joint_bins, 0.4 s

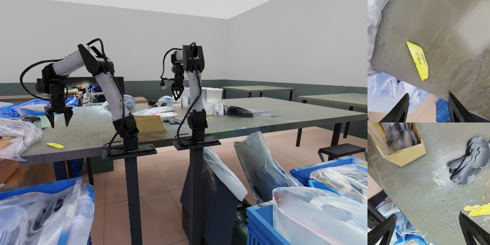R joints -3 104 102 -86 -4 -66, 340 -166 194, 5 8 -100, 89 -45 1, 90. L joints 52 112 92 -67 -2 22, 230 466 104, 1 7 -100, 51 -86 -6, 54. Camera -816 211 344, 91 -33 -25, -34 -94 0

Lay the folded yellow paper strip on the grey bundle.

128 128 128 128 128 128 253 133 142 139 125 130 108 146
